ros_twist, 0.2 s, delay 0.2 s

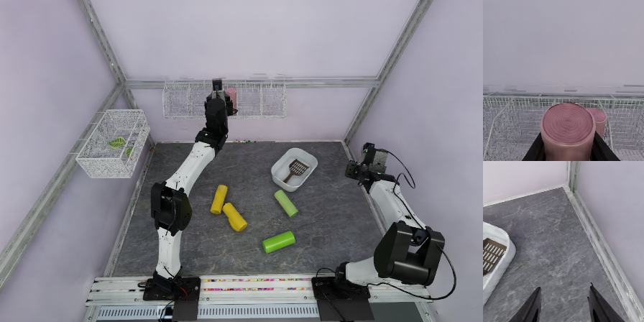R 409 -427 195, 70 -25 -66, -33 -94 1, 41. L 599 143 430, 99 8 10, 8 -100 0, 39. Camera -118 58 896, 63 -1 -78, -1 -100 0

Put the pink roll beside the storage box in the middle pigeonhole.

right_twist: {linear: {x: 0.000, y: 0.000, z: 0.000}, angular: {x: 0.00, y: 0.00, z: 0.00}}
right_gripper: {position: 0.042}
left_twist: {linear: {x: 0.072, y: 0.007, z: -0.085}, angular: {x: 0.07, y: 0.03, z: 0.07}}
left_gripper: {position: 0.000}
